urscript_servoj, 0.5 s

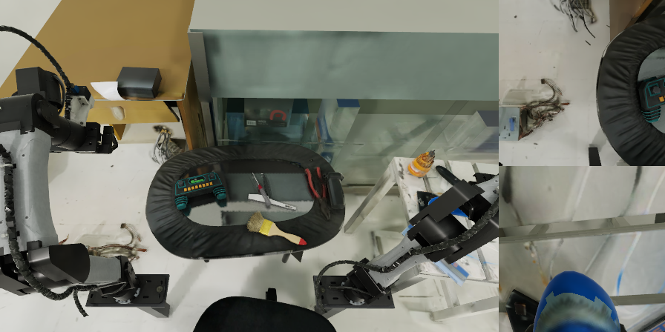R joints -60 97 99 -89 0 40, 157 -576 212, 2 -4 -100, -98 17 -3, 44. L joints 13 77 99 -85 6 12, 271 355 312, 46 -1 -89, -1 -100 0, 93. Camera -163 -11 872, 56 -1 -83, 0 -100 1
servoj([-1.0404, 1.6995, 1.7355, -1.5614, -0.0048, 0.7051]) # right
rq_move(133) # right
servoj([0.2272, 1.3451, 1.7211, -1.4820, 0.1089, 0.2114]) # left
rq_move(0) # left

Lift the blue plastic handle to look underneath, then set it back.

servoj([-1.1886, 1.6884, 1.5101, -1.3765, -0.0105, 0.5561]) # right
rq_move(145) # right
